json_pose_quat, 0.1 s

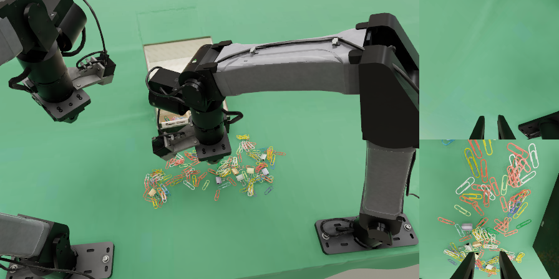R 185 -7 73, 5 -7 -100, 99 12 4, 30. L 243 274 174, 18 17 -97, -72 -65 -25, 17. Camera -151 33 622, 56 -6 -82, -10 -99 0
{"right": {"position": [0.185, -0.007, 0.073], "rotation": [0.041, 0.665, 0.746, -0.009], "gripper": 0.030}, "left": {"position": [0.243, 0.274, 0.174], "rotation": [0.116, -0.906, 0.404, -0.047], "gripper": 0.017}}

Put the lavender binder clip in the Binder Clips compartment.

{"right": {"position": [0.165, 0.000, 0.068], "rotation": [0.010, 0.669, 0.743, 0.004]}, "left": {"gripper": 0.016}}
